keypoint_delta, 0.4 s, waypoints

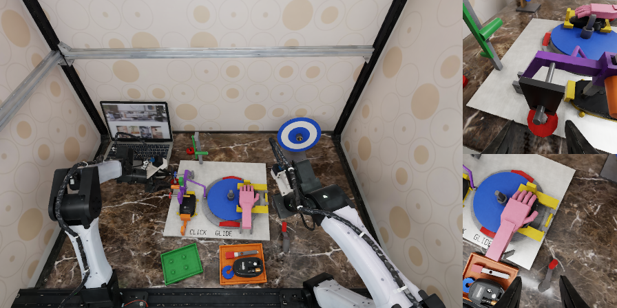R 155 678 378, -19 87 46, 93 0 38, 42. L -248 812 554, 85 49 20, 22 2 -97, 56. Camera 879, 0 76 65, 100 0 0

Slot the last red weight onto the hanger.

R500500500 L469446500502499511486506516
